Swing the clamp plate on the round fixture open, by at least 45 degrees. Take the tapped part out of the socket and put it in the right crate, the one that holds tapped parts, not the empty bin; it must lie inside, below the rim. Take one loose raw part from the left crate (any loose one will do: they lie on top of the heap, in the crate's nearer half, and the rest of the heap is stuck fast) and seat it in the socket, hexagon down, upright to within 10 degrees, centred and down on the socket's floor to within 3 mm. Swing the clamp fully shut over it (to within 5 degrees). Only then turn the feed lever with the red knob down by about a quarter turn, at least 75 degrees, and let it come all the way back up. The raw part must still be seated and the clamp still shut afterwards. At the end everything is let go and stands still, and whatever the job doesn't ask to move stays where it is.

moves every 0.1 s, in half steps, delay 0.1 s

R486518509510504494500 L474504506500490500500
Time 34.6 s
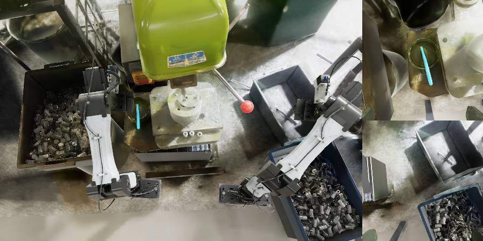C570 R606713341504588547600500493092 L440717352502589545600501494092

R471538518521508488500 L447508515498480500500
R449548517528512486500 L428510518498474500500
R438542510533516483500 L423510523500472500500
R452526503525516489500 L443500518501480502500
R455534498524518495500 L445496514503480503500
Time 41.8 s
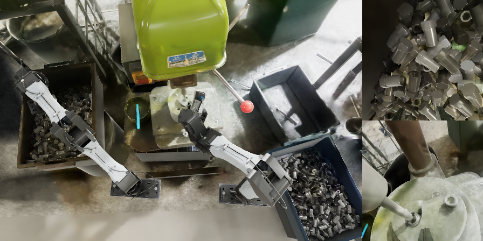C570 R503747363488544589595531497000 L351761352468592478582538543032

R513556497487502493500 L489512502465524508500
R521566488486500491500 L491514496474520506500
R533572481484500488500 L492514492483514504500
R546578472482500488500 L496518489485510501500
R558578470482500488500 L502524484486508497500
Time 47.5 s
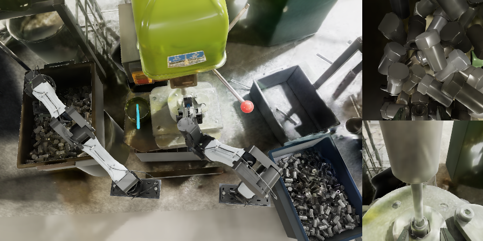C570 R500750365488525596599498512031 L346772351459585467584549522032

R487492522 L500514482497504497495
R488492516 L500516482497504495495
R489492514 L502518484
R489492514 L502516482
R489492514 L502516482
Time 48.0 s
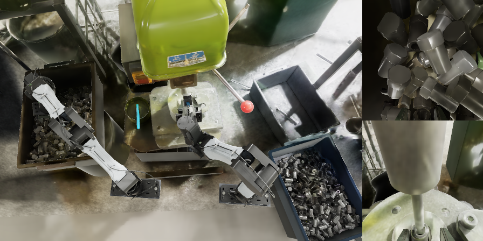C570 R500749367488525596599499512031 L345773350458585468584550521028

R490494510 L502516482
R493494504 L502516482
R495494503 L502516482
R496494501 L502516482
R498494501 L502516482
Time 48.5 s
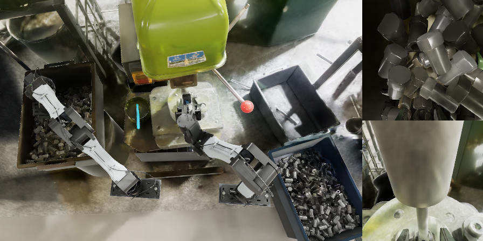C570 R499749368486525596599499514031 L344773350458585468584550520028

R500494502 L502516482
R500494500 L504516482
R500494500 L504516482497498495500
R500494500 L502516482495498495500
R500494500 L502516482495498495500
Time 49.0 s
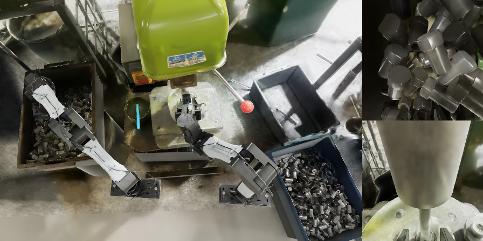C570 R499749368486526596599499515031 L344773350457585469584550521028

R500496500 L502516484495498495500
R500496500 L502516484495498495500
R500496500 L502516484495498495500
L502516484495498495500
L502516484495498495500
L502514484495498495500
L502514484495498495500
L502514484495498495500
L502514484495498495500
L500508490497496497500
L501500496497496497500
L497500495500492498494
L491498496502488500494
L487500495503484505495
L488504497504482507500
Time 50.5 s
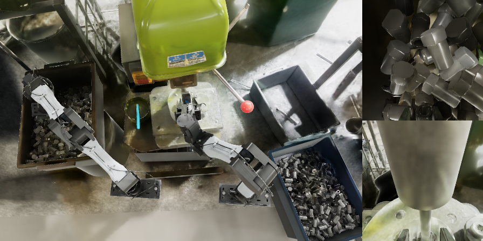C570 R499749368486525596599499515031 L344772349459586469584549523022

L495506503506482508500
L499504506506482510500
L499506504506482508500
L500506500504482507500
L500508498503488505500
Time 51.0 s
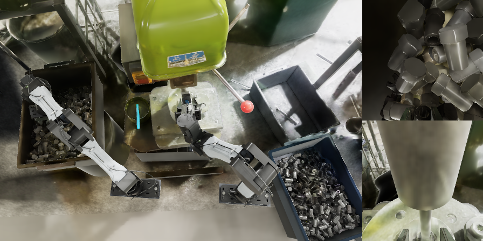C570 R499749368486525596599499515031 L343772348460586468580550533020

L502510499501492504500
L503510497499494504500
L502504499
L502504499
L502504499
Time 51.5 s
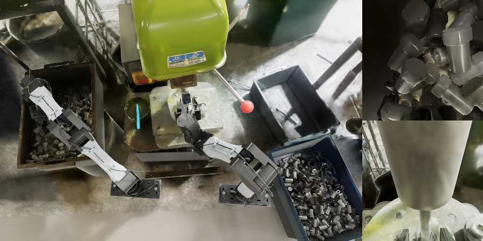C570 R499749368486525596599499515031 L343773347460586468578550536020

L502504499
L502504499
L502504499
L502504499
R500498500502500500468 L502504499498496501479
R500498500502500500468 L502504499498496501479
R500500500500500500484 L500504498497496503483
R500502500500500500484 L500504498497496503483
R500500500500500500484 L500504498497496503483
R502480499503500503490 L506492501
R503458495508500508490 L513480507
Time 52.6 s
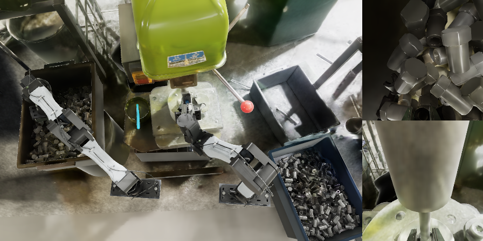C570 R499749368486525596599500515016 L344773348460586468578550537018

R505446495510500510490 L514468509501496502490
R507446496510500510490 L515458516505496503490
R505462495506500508490 L510448519518492504490
R503474497505500505490 L508438518530488505490
R503482497 L511424515544484504490
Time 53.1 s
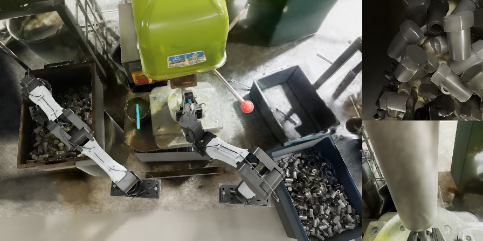C570 R499741368485519597599504515016 L346771346463587466578549540017

R502488499 L511406507552478504490
R502490499 L512404501554476504490
R502492499 L513420505551480503490
R500492498 L518442510541484499490
R500492498 L519462515530490497490
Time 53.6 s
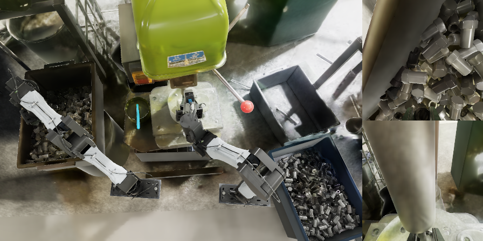C570 R499740367485518597599505515016 L346759344465592485570537561017

R502494499 L517466516525492498490
L515464514525494500490
L514456511526494502490
L512450509526494504490
L512450509524494502490
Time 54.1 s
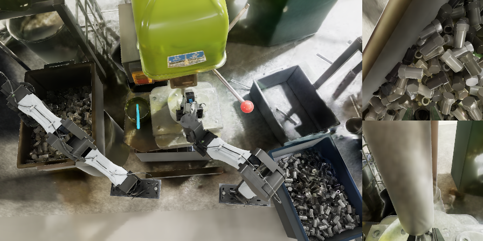C570 R500739367485518597599506515016 L347757344468594494567527569017

L512454511524494502490
L511460513520494501490
L511466513516496502490
L511468515514500503490
L509470512511500505490
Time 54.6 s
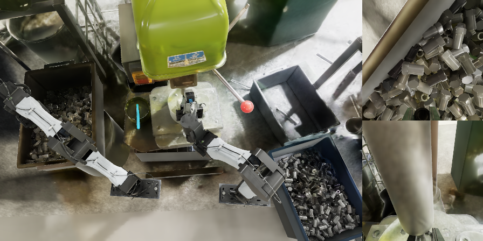C570 R500739367485518597599506515016 L348754343468595499564522574017

L509468512509500504490
L507470512509500504490
L507470512509502504490
L506472512507502504490
L504480509505502503490
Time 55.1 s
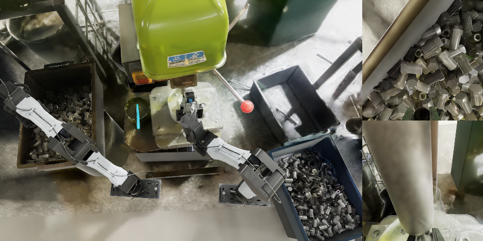C570 R500739367485518597599506515016 L348752344468595501563520575017

L502490509
L501496506
L499496504
L499496504
L499496504
L500496502
L499496504
L500496502
L500496502
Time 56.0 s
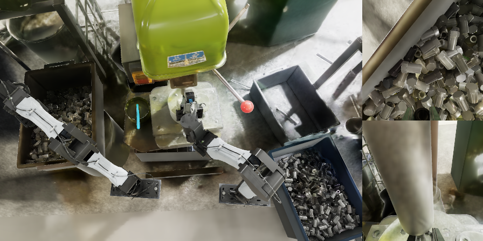C570 R500739367485518597599506515016 L348750344467594503563520575017

L500500502
hold
R506502481494496492490 L521480505509502506490
R513502460485494484490 L545460508517506514490
R511494461489494487490 L551462503518506512490
R507490463494490492490 L561464502518508510490
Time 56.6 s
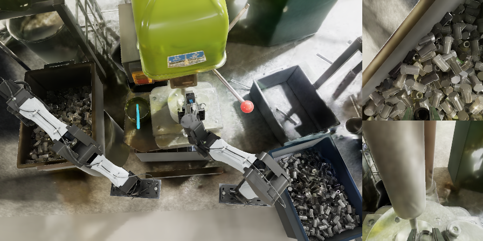C570 R502740364485524596599500515016 L351745346460591510563519575017

R510500465494488492490 L563478502521508509490
R512506466492486492490 L567494501518508504490
R524510456491476496490 L575492505519510506490
R538514449492468498490 L579492506521512509490
R540514452492466500490 L577502505519512506490
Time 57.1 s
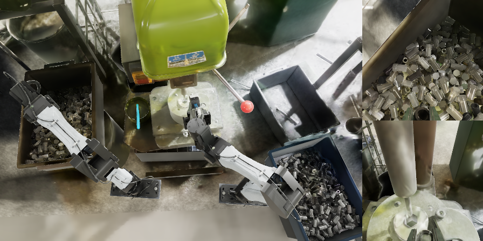C570 R508736357480528594598497521016 L363734348450582528565515574017

R538522451494464501490 L579508506519514505490
R535534447494462501490 L581516506519516505490
R533542444492464498490 L579522506516516502490
R530544458494470499490 L582524509518518502490
R530548470498476500490 L584530511518520504490
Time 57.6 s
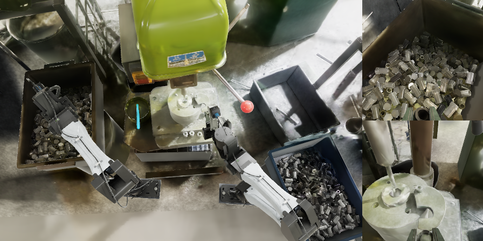C570 R522737348468528590594499534016 L379728350445569548572509569017

R528554476496482499490 L580538508514520501490
R535552490496492499490 L580542510512522501490
R542544504496502499490 L579544512514524501490
R545544510496506499490 L577546512510524500490
R552542514494512499490 L577548512509524498490
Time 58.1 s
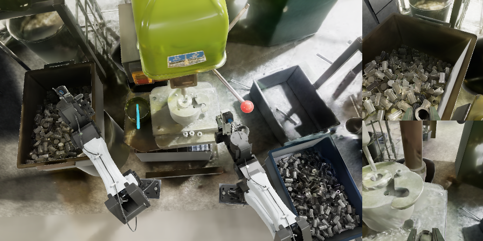C570 R534744347469528591595499532016 L396727353449555567581504558017

R560538516494518501490 L574550515509526498490
R563538519492520500490 L576554516507526497490
R568538516490522500490 L578556516505528497490
R573540515488524499490 L578556516504528499490
R571540512487524501490 L577556514504528499490
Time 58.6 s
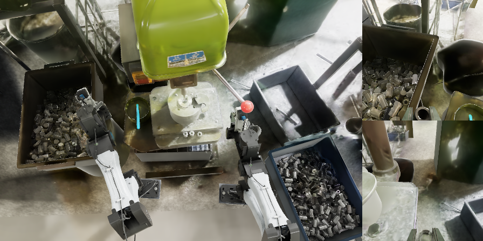C570 R549747351488528595599500513016 L412729356461543581591501542017

R572538508487524501490 L577556512502528499490
R575532505487524501490 L577556512500530498490
R573528503487524503490 L575556511499528498490
R572526498487524503490 L578556510499530498490
R573520496487524503490 L580556508499530498490
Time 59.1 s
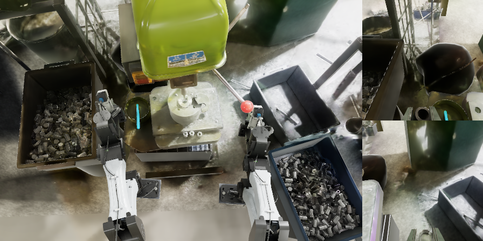C570 R568752352510535593599499489016 L429732359479535591597500523017

R572510498491524504490 L576554507498530500490
R575502497491524504490 L577554505498530500490
R577494497493524504490 L578556502496530499490
R575492497495524505490 L578556500496530499490
R574496492495524505490 L579554498496530501490
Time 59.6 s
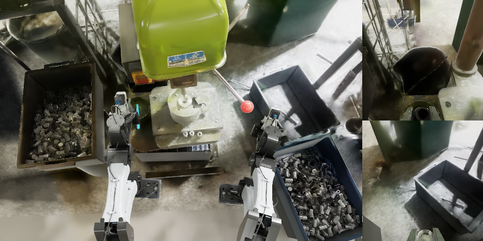C570 R585756348530543585594499467016 L446734360499528596600500501017

R575500488492524506490 L579552496496530501490
R575500487492524506490 L578552493496530501490
R574500482494524507490 L576550491498528501490
R574500480494524507490 L577552487496530501490
R573504478492524508490 L577554487495528503490
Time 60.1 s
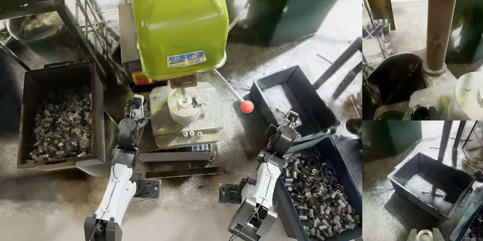C570 R602757343547549573585499447016 L463735359520522595598500479017

R573506476494522509490 L575552487493528503490
R572508472494524509490 L575552487493528503490
R572512472493524511490 L573554488491526504490
R546506486496512507490 L549556491488518506490
R547508484496514507490 L549554493490518506490
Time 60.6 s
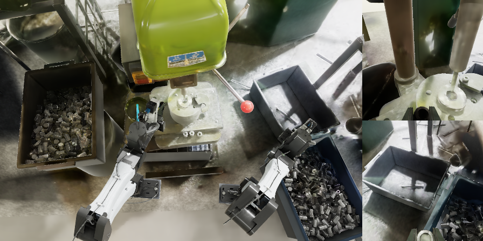C570 R618761334558556559572499430016 L479735357540517590592500460017

R553514475496516509490 L557550493493520504490
R565522466493522513490 L571548488493524504490
R548516478496514509490 L550552489488518507490
R546520478498512510490 L524550495488510507490
R552524471497516512490 L506540499492504506490
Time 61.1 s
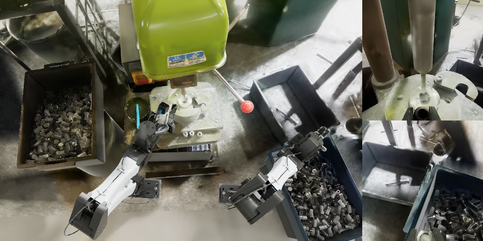C570 R628765326563562546560498420016 L490737355551517584586500448017

R561532465495520513490 L504538499492502506490
R548522480498512508490 L504536499493502504490
R546526478500512508490 L502538500492502506490
R550532470500516510490 L502538500492500506490
R556542462497518514490 L500536498492500506490
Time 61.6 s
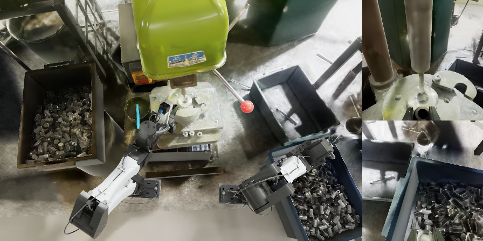C570 R637772318564569534548498413016 L491738355552518584585500448017

R543532475500512510490 L499526498495500503490
R541536475500512508490 L498514500
R542542471500512510490 L498508500
R546556461499516514490
R535544473500510510490
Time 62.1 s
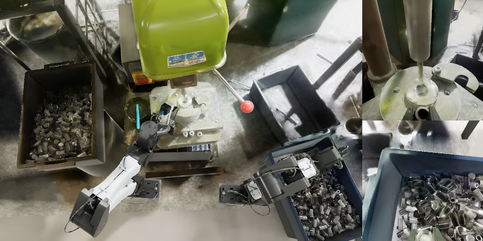C570 R645781308562575523537498407016 L491741355552521583585499447017

R533548475500510508490
R533554473502510509490
R535570463499514512490
R525556473502510511490
R521558478502508509490
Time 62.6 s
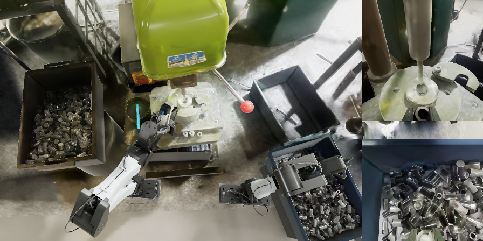C570 R650792300558580514527498404016 L491742355552521583585499447017

R522564476503508507490
R519578472502510511490
R509568478502506511490
R508560485502504509490
R510552492
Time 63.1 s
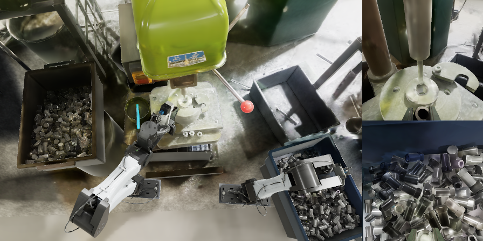C570 R652804294555583509520498402016 L491742355552521583585499447017

R505552495503502505490
R501548496
R500542498
R500538498
R500536498
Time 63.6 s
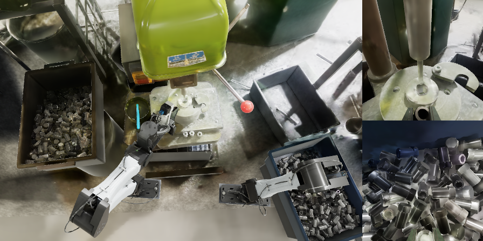C570 R653811292555583508518498402016 L491742355552521583585499447017

R499534498503500505490
R498534500503500505490
R500532500
R500528500
R500522500
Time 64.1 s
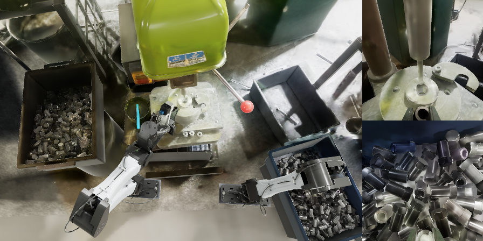C570 R653815291554584508517498402016 L491742355552521583585499447017

R501518502
R501516504503500503520
R501516504503498503520
R499516504503498505516
R497516503
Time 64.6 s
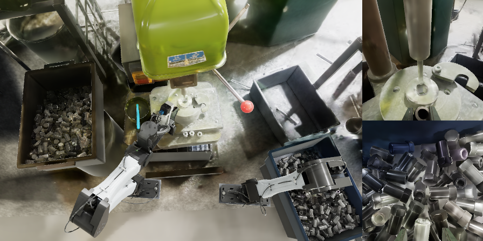C570 R654816291554584508517498401035 L491742355552521583585499447017

R495510503
R495506503
R496504501
R498502501
R498502500
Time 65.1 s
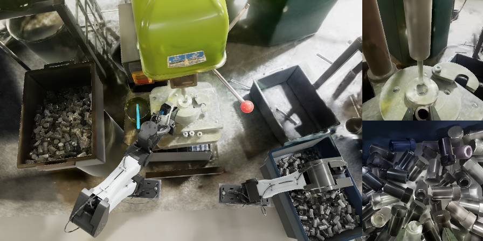C570 R654817292553584509518499402035 L491742355552521583585499447017

hold
hold
R503472505
R506442510500498498500
R517418514502498490500
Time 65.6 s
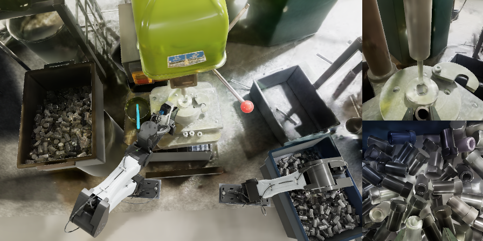C570 R651818291549587508518500402035 L491742355552521583585499447017

R531392524505496481500
R520392527504494482500
R512392536504492484500
R515412532504492484500
R510414537504490484500
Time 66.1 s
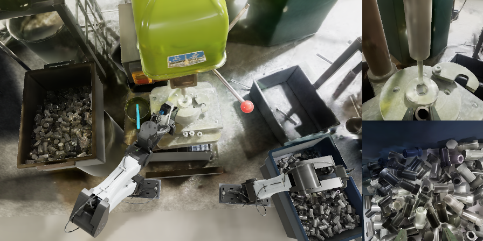C570 R652802294552585510520500402035 L491742355552521583585499447017

R498412543504488484500
R494400552505486481500
R500414543505488481500
R488426542506488485500
R477430546505484487500
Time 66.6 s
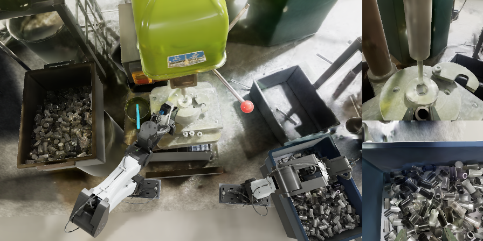C570 R651788301556581516527500404035 L491742355552521583585499447017

R470418557506482481500
R477432546506484483500
R465446543505484487500
R453456544505482489500
R444448557508478485500
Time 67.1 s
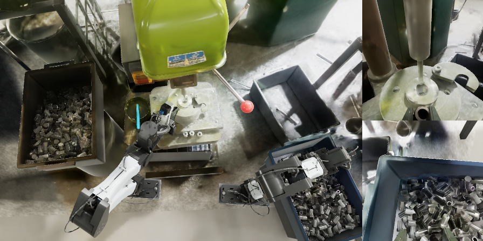C570 R647775310561575525538500407035 L491742355552521583585499447017

R451460542505482489500
R448468539504482491500
R439472543506480491500
R431464552507476487500
R446472539507480489500
